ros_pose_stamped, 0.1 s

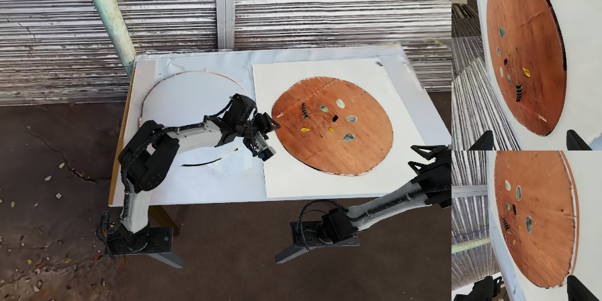R 208 -598 130, 77 40 -50, -44 -25 -86, 63. L 327 -150 119, 22 -82 -53, -12 52 -85, 63. Camera -151 24 860, 48 -1 -88, -4 -100 0
right_pose: {position: {x: 0.2079, y: -0.5984, z: 0.1300}, orientation: {x: -0.744, y: 0.445, z: -0.263, w: 0.423}}
right_gripper: {position: 0.0629}
left_pose: {position: {x: 0.3271, y: -0.1503, z: 0.1186}, orientation: {x: -0.107, y: 0.868, z: -0.480, w: 0.065}}
left_gripper: {position: 0.0628}

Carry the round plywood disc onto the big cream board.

right_pose: {position: {x: 0.2052, y: -0.5974, z: 0.1274}, orientation: {x: -0.746, y: 0.452, z: -0.252, w: 0.420}}
right_gripper: {position: 0.0636}
left_pose: {position: {x: 0.3237, y: -0.1510, z: 0.1195}, orientation: {x: -0.110, y: 0.867, z: -0.484, w: 0.052}}
left_gripper: {position: 0.0642}
